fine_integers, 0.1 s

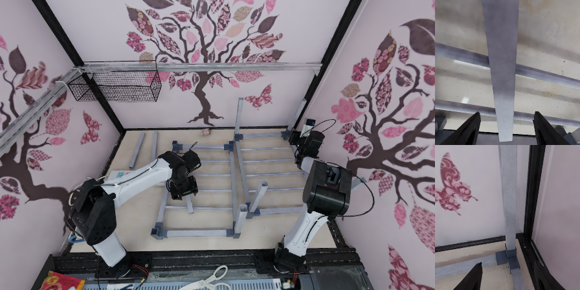R 545 -490 183, 98 -14 -17, -16 -99 -5, 58. L 247 71 85, -7 -10 -99, 27 -96 7, 62. Camera -57 -61 798, 64 -1 -77, -2 -100 -1
54520,-48992,18309,23422,-2356,19878,5763,24692,7134,8542,30258,4171,-1324,6170

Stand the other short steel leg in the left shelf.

54516,-48982,18309,23429,-2333,19865,5834,24311,7331,5165,30953,4466,-2373,6278
